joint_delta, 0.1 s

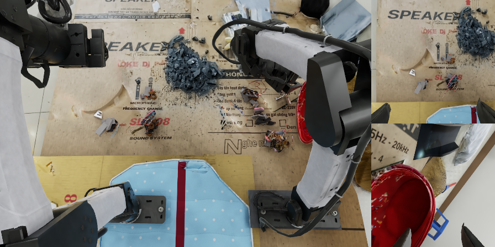R joints 19 115 79 -72 59 -8, 346 -250 138, 14 -86 -50, 54 -35 77, 51. L joints 13 77 96 -83 7 11, 276 263 333, 47 -1 -88, 0 -100 1, 92. Camera -10 34 716, 35 5 -94, 2 -100 -5

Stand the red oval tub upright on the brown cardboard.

R459470414629516414499
